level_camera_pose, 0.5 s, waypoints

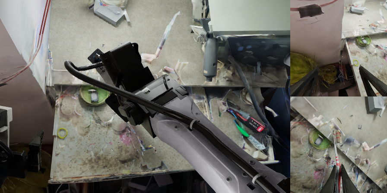R 15 631 244, -11 89 43, 69 -24 69, 10. L -213 625 142, 12 58 80, 99 0 -15, 91. Camera 718, 8 93 35, 100 -9 0
R504658311489589543569476569010 L447656285512558580599500485091

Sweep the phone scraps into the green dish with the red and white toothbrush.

R511659329482591538556478580000 L447656286512558580599500485092
